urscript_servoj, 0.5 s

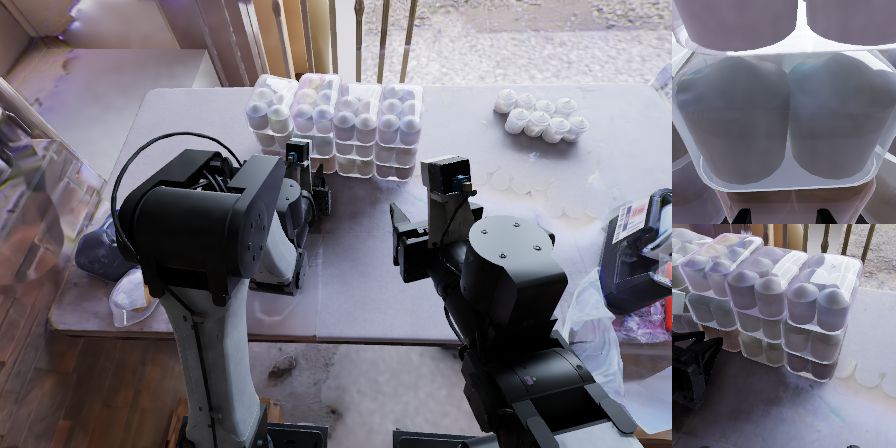R joints 16 46 21 4 -1 -1, 300 -64 173, 90 27 -35, 29 -96 1, 60. L joints -5 126 36 78 2 0, 469 105 27, 97 -12 -22, -12 -99 0, 31. Camera 62 14 560, 47 6 -88, 6 -100 -4
servoj([0.2711, 0.8046, 0.3710, 0.0737, -0.0187, -0.0163]) # right
rq_move(94) # right
servoj([-0.0789, 2.2078, 0.6242, 1.3583, 0.0325, 0.0000]) # left
rq_move(171) # left

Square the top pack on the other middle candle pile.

rq_move(93) # right
servoj([-0.2083, 1.9881, 0.4545, 1.3623, -0.0941, -0.0220]) # left
rq_move(173) # left
